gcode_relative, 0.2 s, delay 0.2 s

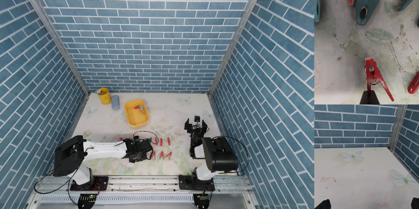R 359 -341 128, 97 -22 -13, -20 -97 11, 92. L 145 27 33, 20 -12 -97, 12 -98 14, 2. Camera -127 -67 879, 64 -1 -77, 0 -100 1

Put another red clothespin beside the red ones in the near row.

T2 G91 G1 X0.5 Y0.1 Z-1.8 A0.2 B0.1 C0.3 S16.8
